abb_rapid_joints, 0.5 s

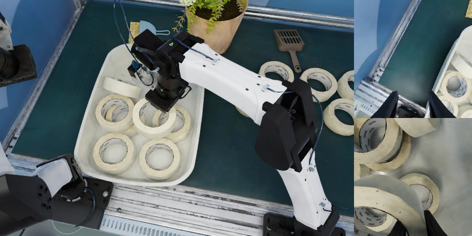R joints 59 128 120 -70 -1 -6, 250 108 123, 9 17 -98, 91 -42 1, 22. L joints 33 59 73 -75 2 3, 189 420 262, 43 23 -87, 49 -87 1, 42. Camera -117 -1 746, 47 9 -88, 19 -98 0
T_ROB_R: MoveAbsJ [58.9,128.4,119.7,-70.4,-0.6,-6.4], vmax, fine, tool0;
T_ROB_R: g_MoveTo 21.9;
T_ROB_L: MoveAbsJ [32.7,58.7,72.9,-75.3,2.2,3.0], vmax, fine, tool0;
T_ROB_L: g_MoveTo 42.1;

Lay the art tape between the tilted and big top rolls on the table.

T_ROB_R: MoveAbsJ [50.0,119.8,112.6,-73.6,-1.2,-9.8], vmax, fine, tool0;
T_ROB_R: g_MoveTo 0.0;
T_ROB_L: g_MoveTo 41.9;
